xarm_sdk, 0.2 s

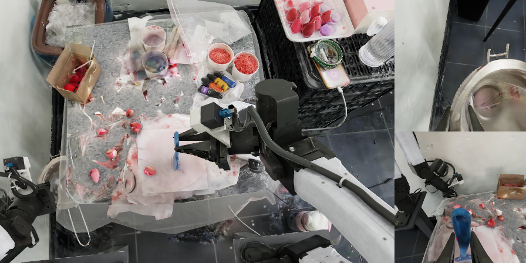R 247 -9 173, 7 96 -25, 99 -11 -12, 17. L 221 346 -51, 58 6 -82, 14 -99 2, 19. Camera 118 1 682, 28 -8 -96, -10 -99 5
right.set_servo_cartesian([247.2, -9.3, 173.4, -154.2, -73.6, 58.8])
right.set_gripper_position(157)
left.set_servo_cartesian([221.2, 345.7, -51.3, 178.3, -35.3, 9.1])
left.set_gripper_position(173)

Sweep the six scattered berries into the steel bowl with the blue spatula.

right.set_servo_cartesian([246.4, 1.7, 175.4, -148.6, -73.4, 54.0])
right.set_gripper_position(0)
left.set_servo_cartesian([221.1, 345.6, -51.4, 178.3, -35.3, 9.1])
left.set_gripper_position(5)
